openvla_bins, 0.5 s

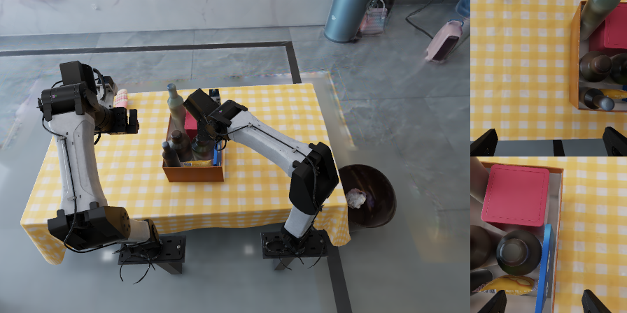R -60 -84 843, -8 -5 100, 100 -5 8, 66. L -326 -83 740, -2 8 100, 100 -5 2, 95. Camera 893, -1 -52 -85

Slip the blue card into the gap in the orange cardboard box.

128 128 127 128 128 128 178 128 128 128 128 128 128 255
